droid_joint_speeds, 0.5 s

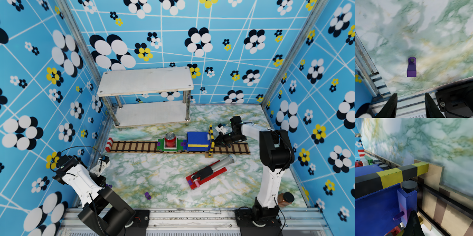R joints 5 120 76 -40 -50 9, 375 -142 44, 1 77 -64, -2 -64 -77, 0. L joints 53 67 50 -70 8 72, 128 436 109, 13 -4 -99, -34 -94 -1, 39. Camera -115 62 894, 64 1 -77, 0 -100 -1

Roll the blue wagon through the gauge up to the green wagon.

[-0.19, 0.01, 0.24, -0.83, 0.10, -0.93, 0.84, 0.00, 0.00, 0.00, 0.00, 0.00, 0.00, 0.59]
